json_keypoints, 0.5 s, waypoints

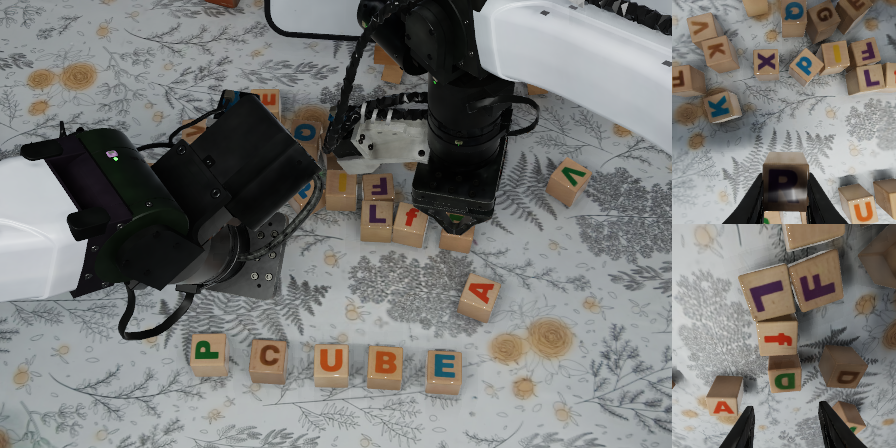R 301 -72 69, -1 -7 -100, 98 -18 0, 48. L 227 112 95, 44 -8 -89, -15 -99 1, 29. Camera -99 -1 724, 49 5 -87, 7 -100 -2
{"right": {"points": [301.7, -63.9, 188.5, 267.4, -66.3, 68.6, 334.0, -78.6, 68.9]}, "left": {"points": [174.6, 121.0, 202.0, 223.7, 87.2, 95.0, 230.9, 135.9, 94.3]}}

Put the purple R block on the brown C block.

{"right": {"points": [301.8, -63.5, 175.1, 265.7, -70.9, 55.9, 332.5, -82.4, 55.7]}, "left": {"points": [97.2, 85.5, 178.7, 152.0, 67.8, 71.7, 152.1, 105.3, 72.1]}}
